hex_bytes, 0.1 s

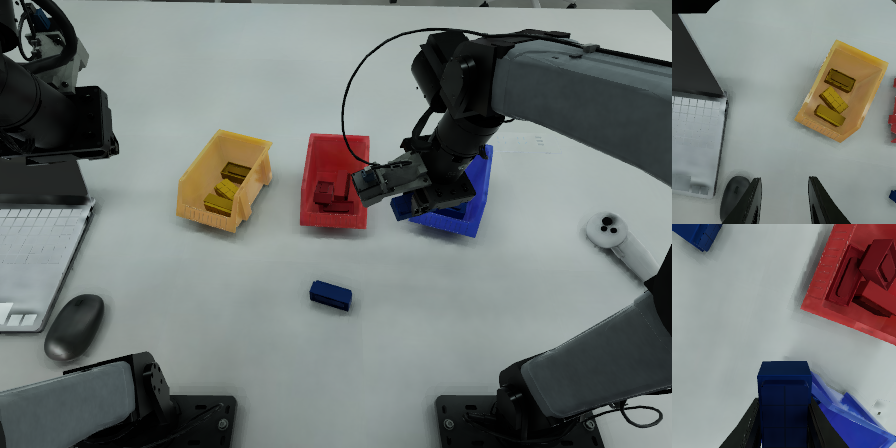R 117 443 357, -18 98 12, -30 -18 94, 30. L -290 327 348, -7 87 49, 99 1 14, 36. Camera 567, 0 81 58, 100 0 0

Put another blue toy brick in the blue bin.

78E88C7E77A27EB8ADFFF8008008008008008009BD
